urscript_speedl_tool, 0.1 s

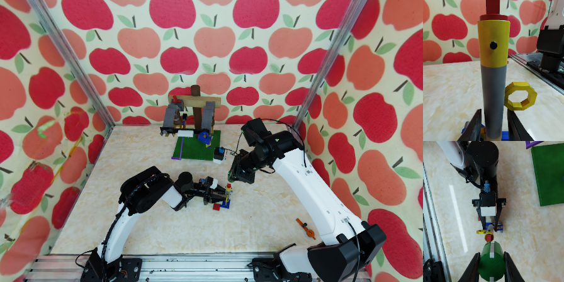R 73 552 312, -44 89 13, 24 -3 97, 28. L 57 729 312, 98 0 -19, -19 2 -98, 31. Camera 798, 0 76 65, 100 0 0

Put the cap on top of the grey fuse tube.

speedl(in_tool([-0.011, 0.001, 0.023, 0.00, 0.00, 0.00]), a=5) # right
rq_move(255) # right
speedl(in_tool([0.000, 0.000, 0.000, 0.00, 0.00, 0.00]), a=5) # left
rq_move(172) # left
